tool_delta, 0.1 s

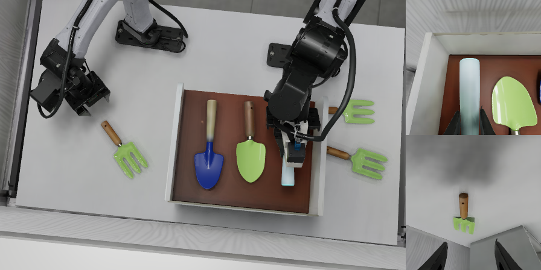R -284 1237 276, 20 95 -23, 77 0 64, 55. L 175 954 118, 1 72 -70, -100 5 5, 21. Camera 1367, 0 99 16, 100 0 0

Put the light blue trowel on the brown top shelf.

R500500500500500500501 L480493523520501474479
